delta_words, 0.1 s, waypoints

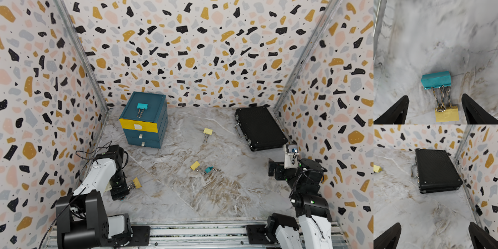R 417 664 385, 13 46 88, 98 -16 -5, 89. L -279 817 310, -12 99 -6, -46 0 89, 71. Camera 874, 2 75 66, 100 -3 0

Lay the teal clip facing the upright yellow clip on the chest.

R right 0 tipaway 0 L left 4 down 32 away 3 tipaway 0 open 1
